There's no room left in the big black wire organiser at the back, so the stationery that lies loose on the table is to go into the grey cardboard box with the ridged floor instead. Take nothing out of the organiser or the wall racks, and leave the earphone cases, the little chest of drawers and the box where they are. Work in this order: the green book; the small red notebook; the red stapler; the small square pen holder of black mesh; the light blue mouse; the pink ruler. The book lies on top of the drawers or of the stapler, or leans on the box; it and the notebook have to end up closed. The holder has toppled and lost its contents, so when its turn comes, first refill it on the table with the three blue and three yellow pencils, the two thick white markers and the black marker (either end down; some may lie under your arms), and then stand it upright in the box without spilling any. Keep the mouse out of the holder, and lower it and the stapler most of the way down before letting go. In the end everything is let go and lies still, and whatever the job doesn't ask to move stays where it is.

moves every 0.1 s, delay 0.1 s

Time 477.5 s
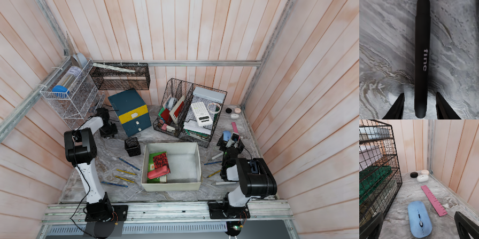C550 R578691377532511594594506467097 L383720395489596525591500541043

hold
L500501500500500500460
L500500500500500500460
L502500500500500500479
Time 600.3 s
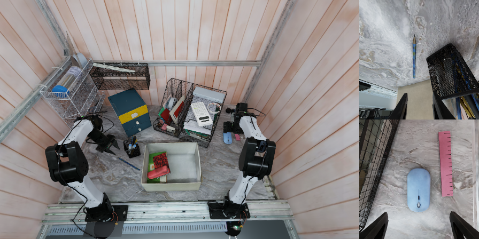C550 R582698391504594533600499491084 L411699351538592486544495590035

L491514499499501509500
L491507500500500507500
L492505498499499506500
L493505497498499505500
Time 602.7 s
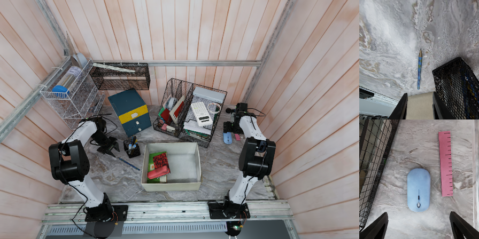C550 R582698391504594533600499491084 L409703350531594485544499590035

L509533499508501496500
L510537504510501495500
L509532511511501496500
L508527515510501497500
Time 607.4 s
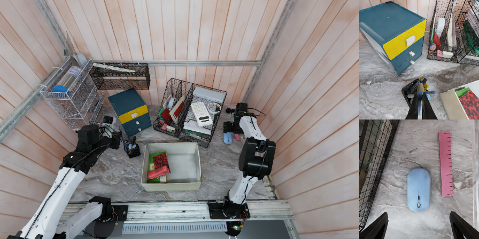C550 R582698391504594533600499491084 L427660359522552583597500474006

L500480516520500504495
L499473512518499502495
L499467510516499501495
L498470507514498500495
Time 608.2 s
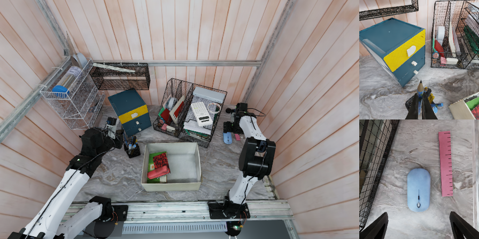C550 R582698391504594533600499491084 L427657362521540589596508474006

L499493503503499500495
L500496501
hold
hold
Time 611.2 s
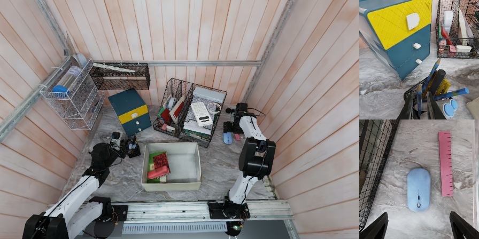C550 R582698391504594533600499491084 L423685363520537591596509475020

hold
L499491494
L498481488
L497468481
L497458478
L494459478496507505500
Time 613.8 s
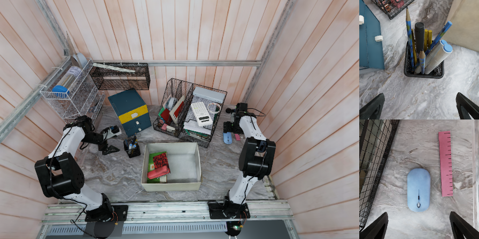C550 R582698391504594533600499491084 L412688360555580525539502408097

L502498496
L501498498
hold
hold
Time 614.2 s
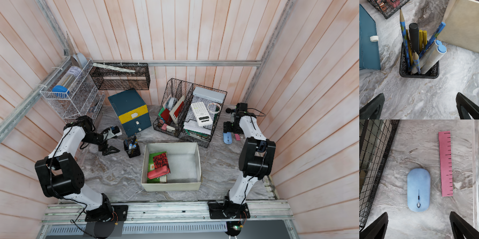C550 R582698391504594533600499491084 L412688359555580523538500407097

hold
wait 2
L508511505500501500500
L514519509500502500500
L515523510
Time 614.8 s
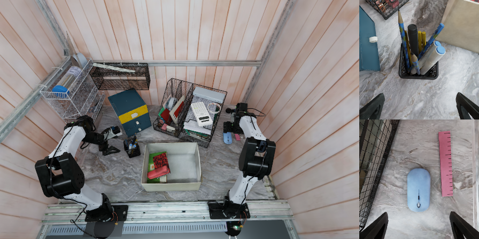C550 R582698391504594533600499491084 L414688359556580522536501407097

L513527508499500499500
L509524508
L508521508
L508518507
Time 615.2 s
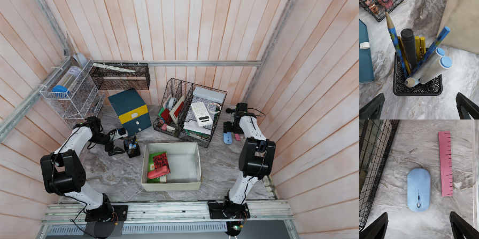C550 R582698391504594533600499491084 L419695361557580520533500406097

L506517506
L505516504
L504515504
L504515503
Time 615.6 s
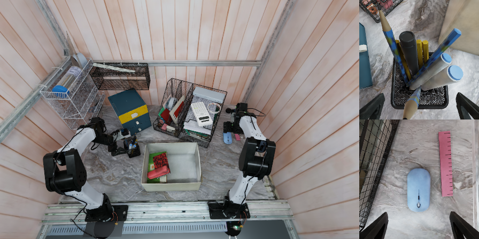C550 R582698391504594533600499491084 L421697362557580521533501406097

L504515503
L503513502
L502511501
L501509501
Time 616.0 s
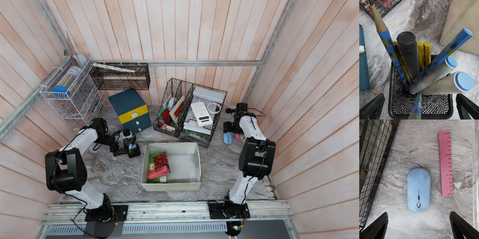C550 R582698391504594533600499491084 L422699363556580521534501406097

L500508500
L500508499
L500508499
L500507499
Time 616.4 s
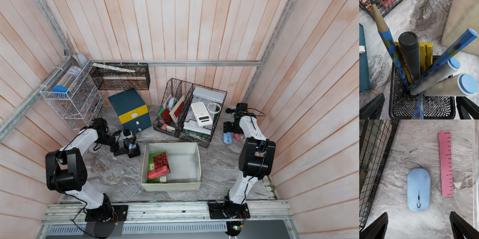C550 R582698391504594533600499491084 L422700363556580521535501406097

L500504500
hold
hold
hold
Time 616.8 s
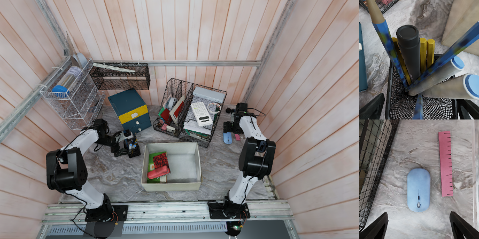C550 R582698391504594533600499491084 L422701363556580521535500406097

hold
L500500499500500500460
L500500500500500500460
L500499500500500500460
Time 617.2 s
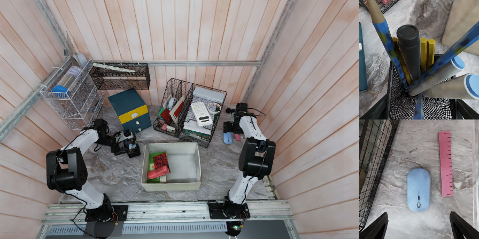C550 R582698391504594533600499491084 L422701363556580521535500407078

L500499500500500500460
L500499500500500500460
L500499500500500500460
L500488500
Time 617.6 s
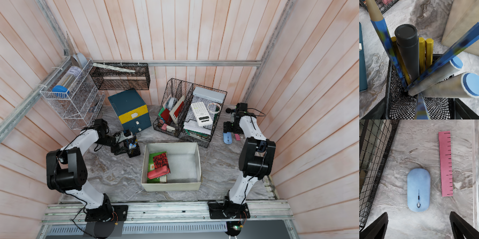C550 R582698391504594533600499491084 L422701363556580521535500407076

L499477500
L505457508
L511438517502502500490
L522427526503503499490
L530430526501504498490
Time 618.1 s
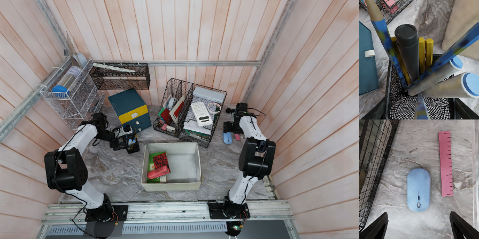C550 R582698391504594533600499491084 L425686370555580523533504406076

L538442518497504497490
L542449511495504498490
L550450504496505498490
L556449502497506498490
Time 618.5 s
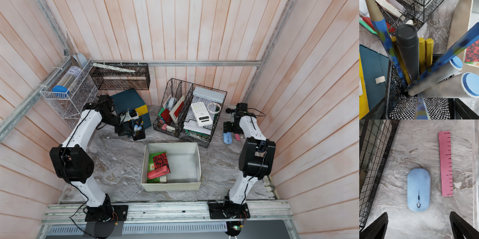C550 R582698391504594533600499491084 L438669378557580519526505404076

L563453492499507497490
L566458485500507497490
L565471468499505498490
L563478459498504498490
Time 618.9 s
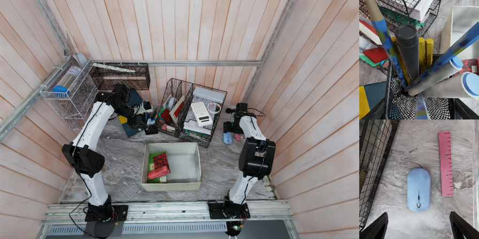C550 R582698391504594533600499491084 L461656374560579513515506401076

L557487450497501498490
L551484446500498496490
L548481444503495494490
L549478447506492492490
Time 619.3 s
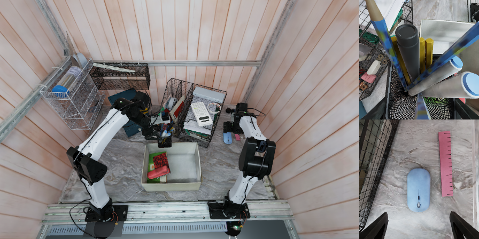C550 R582698391504594533600499491084 L480660354557582501509495401076

L545486462507489491490
L541494476506487491490
L532500494506486492490
L526501505506486492490
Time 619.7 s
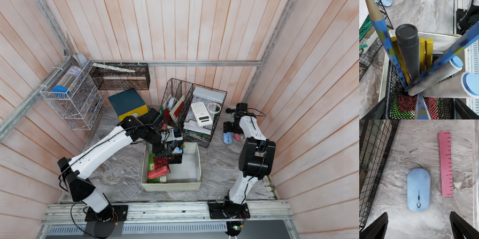C550 R582698391504594533600499491084 L492665337556583502514494401076

L522498510507488491490
L520495510508489491490
L520493511509491490490
L519493512509491490490
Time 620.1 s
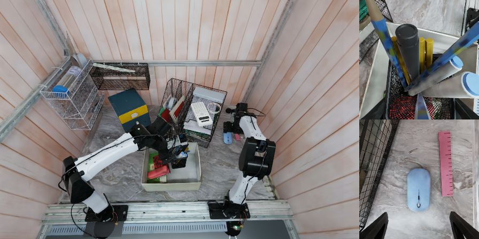C550 R582698391504594533600499491084 L496674337553584507524493403076

L518495514509491490490
L518496515509491491490
L519497515508492491490
L520498515508492491490
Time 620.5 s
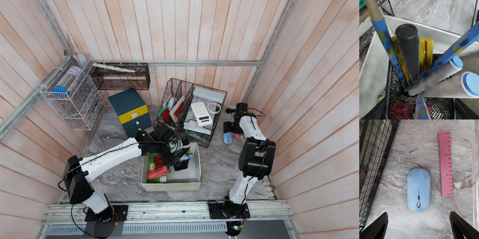C550 R582698391504594533600499491084 L499680337552585512530494405076

L520501517508492491490
L520505518507493492490
L520508519507493493490
L519510520507493493490
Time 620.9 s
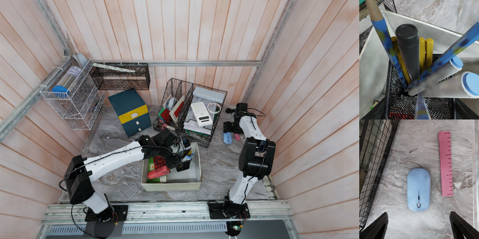C550 R582698391504594533600499491084 L501686338552584516536495407076

L518508518507493493490
L518505517507494493490
L517496516507496492490
L515489515507497492490
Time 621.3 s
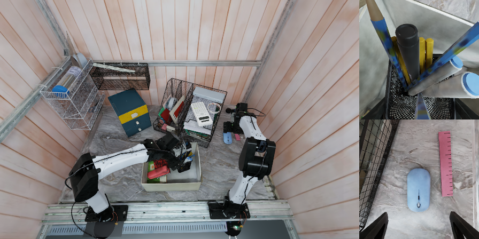C550 R582698391504594533600499491084 L502694340550585519540496409076

L513485513507498492490
L512485512507498493490
L511485511506499493490
L511486510506499493490
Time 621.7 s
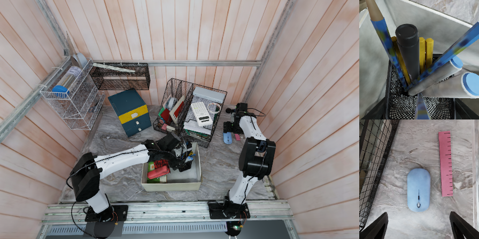C550 R582698391504594533600499491084 L503694341551584521542497409076

L510487509505499494490
L507489507504499495490
L504492504503500497490
L502494502
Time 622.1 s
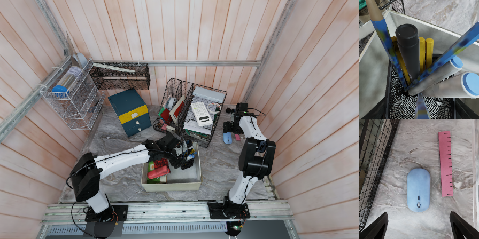C550 R582698391504594533600499491084 L505692343554580524542499409076

L501495501
L500496500
L500496500
L500497500
L500497500
L500497500
L500497500
L500497500
L500497500
L500497500
L500497500
L500498500
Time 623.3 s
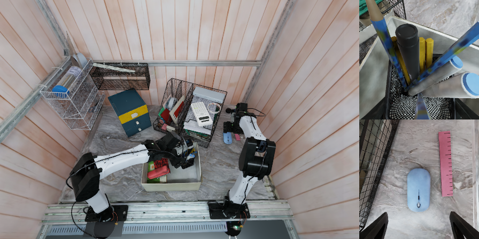C550 R582698391504594533600499491084 L506691343555580525542499409076

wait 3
L500506500
L500513500
L500520500
L499527500
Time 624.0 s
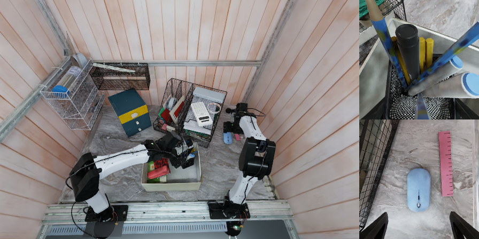C550 R582698391504594533600499491084 L506691343556579525542500409076

L499531499
L500531500
L502525501
L502521501
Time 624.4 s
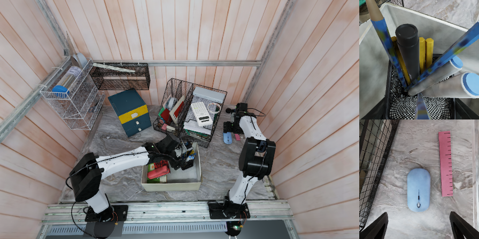C550 R582698391504594533600499491084 L505696343556579526542500409076

L501519501
L500520500498500502490
L499521499497500503490
L498522499497500503490
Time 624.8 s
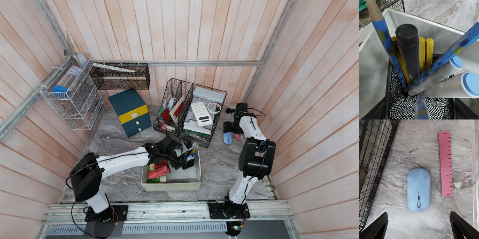C550 R582698391504594533600499491084 L506695343557578527542500409076

L498520498497500503490
L498513498498500502490
L500504500
hold
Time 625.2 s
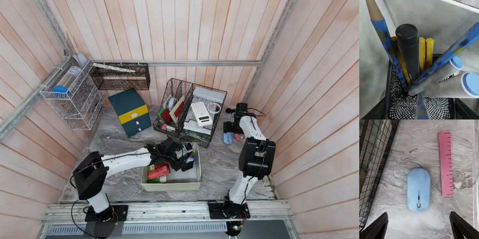C550 R582698391504594533600499491084 L506700343555580525542500409076

hold
hold
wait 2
L500500500500500500514
L499499500500500500514
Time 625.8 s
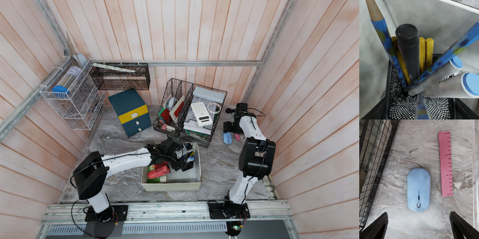C550 R582698391504594533600499491084 L506700343555580525542500409076

L499499500500500500512
L498501499
L497502498
L496503497
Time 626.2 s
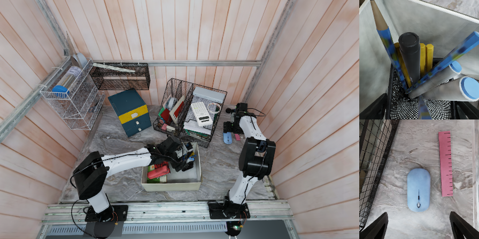C550 R582698391504594533600499491084 L507700344556578526542500409088

L496503497
L496502497
L496503498
L497502498
L498501498
hold
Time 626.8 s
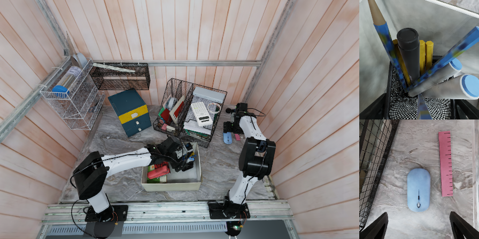C550 R582698391504594533600499491084 L506700343555580525542499409088

hold
hold
hold
hold
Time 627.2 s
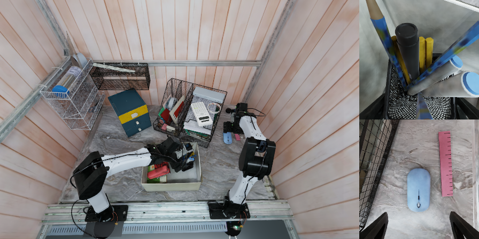C550 R582698391504594533600499491084 L506701343555580525542499409088

L494491498
L488483496
L481472492
L476464491
L468462489499498500500
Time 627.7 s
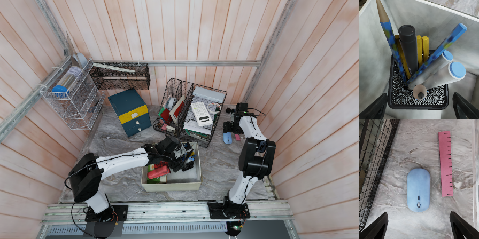C550 R582698391504594533600499491084 L502693341556579525541500409088

L462465488497497502500
L449466487495492504500
L438465488493488505500
L428468491492482506500
